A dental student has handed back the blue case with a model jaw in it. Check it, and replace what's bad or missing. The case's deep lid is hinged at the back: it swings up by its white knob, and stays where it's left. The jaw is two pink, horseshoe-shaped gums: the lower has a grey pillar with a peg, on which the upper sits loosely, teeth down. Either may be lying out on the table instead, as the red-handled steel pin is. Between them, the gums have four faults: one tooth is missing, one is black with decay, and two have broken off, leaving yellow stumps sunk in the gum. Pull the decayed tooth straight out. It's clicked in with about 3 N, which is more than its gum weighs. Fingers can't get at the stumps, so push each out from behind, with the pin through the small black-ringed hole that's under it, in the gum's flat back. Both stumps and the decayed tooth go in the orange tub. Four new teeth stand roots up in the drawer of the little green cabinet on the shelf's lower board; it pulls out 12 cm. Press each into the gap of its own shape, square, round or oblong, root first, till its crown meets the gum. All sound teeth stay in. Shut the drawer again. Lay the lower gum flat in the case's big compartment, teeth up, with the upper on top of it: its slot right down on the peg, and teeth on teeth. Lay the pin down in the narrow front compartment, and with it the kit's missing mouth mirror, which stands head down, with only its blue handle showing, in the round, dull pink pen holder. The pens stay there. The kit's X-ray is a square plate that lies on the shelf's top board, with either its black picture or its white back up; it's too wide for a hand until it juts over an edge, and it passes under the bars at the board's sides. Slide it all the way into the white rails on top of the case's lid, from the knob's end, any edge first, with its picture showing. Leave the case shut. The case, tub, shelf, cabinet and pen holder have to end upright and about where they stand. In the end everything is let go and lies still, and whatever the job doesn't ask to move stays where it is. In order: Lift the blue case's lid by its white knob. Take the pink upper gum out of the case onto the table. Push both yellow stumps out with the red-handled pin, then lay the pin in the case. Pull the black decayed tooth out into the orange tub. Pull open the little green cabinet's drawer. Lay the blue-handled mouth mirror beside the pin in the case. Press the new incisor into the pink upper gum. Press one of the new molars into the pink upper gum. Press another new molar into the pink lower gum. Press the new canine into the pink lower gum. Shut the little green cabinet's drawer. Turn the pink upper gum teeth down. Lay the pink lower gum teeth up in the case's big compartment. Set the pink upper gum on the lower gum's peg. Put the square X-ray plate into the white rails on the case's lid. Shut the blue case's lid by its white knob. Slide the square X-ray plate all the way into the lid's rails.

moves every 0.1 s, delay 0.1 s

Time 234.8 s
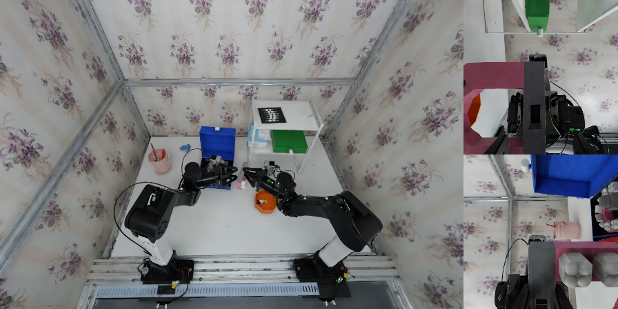C550 R517668369420505560501600494021 L511668366597500524500400504056

L510503508
L511504507
L511505507
L511505507
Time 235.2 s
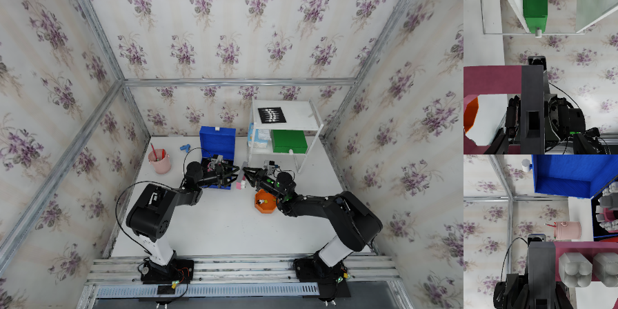C550 R517668369420505560501600494021 L513668366597500524499400503056

L509505507
L506505506
L505506506
L505506505
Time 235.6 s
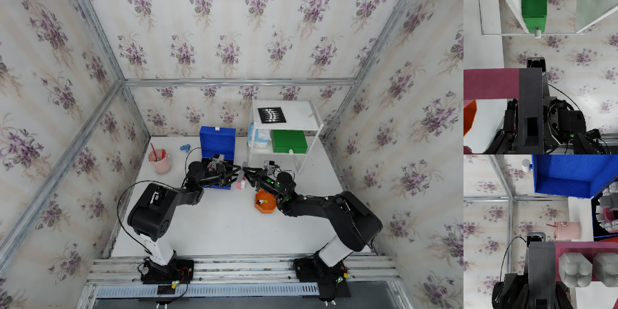C550 R517668369420505560501600494021 L514668367597500524499400503056

L505506505
L504505504
L502504503499500500460
L500502501499500500460
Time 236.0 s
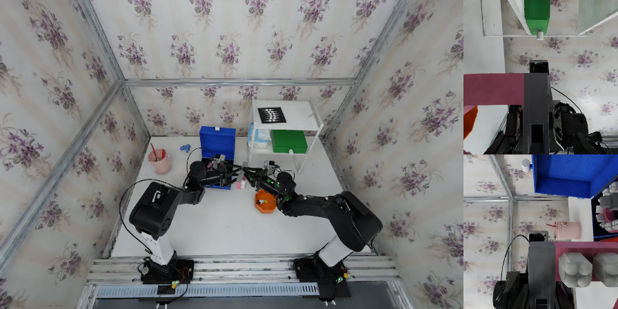C550 R517668369420505560501600494021 L515669368597500524499400504037

L500501500500500500463
L500499500500500499479
L500499500500500499480
L500499500500500499480
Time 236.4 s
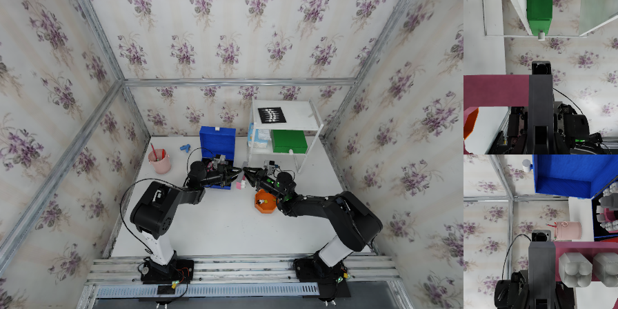C550 R517668369420505560501600494021 L515669368597501524499400505021

hold
hold
hold
hold
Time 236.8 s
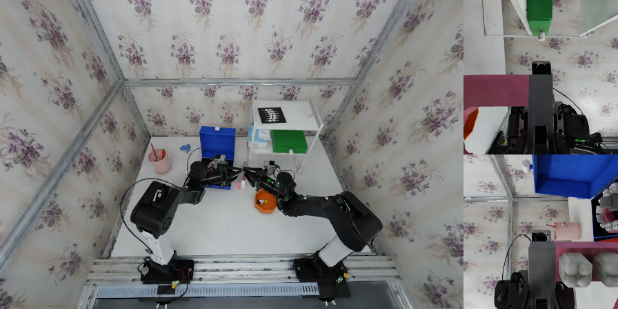C550 R517668369420505560501600494021 L515670368597500524499400505021

R500500499500499501521
R500501499500500501521
R500501499499500501518
R500507499497500499500 L500498499
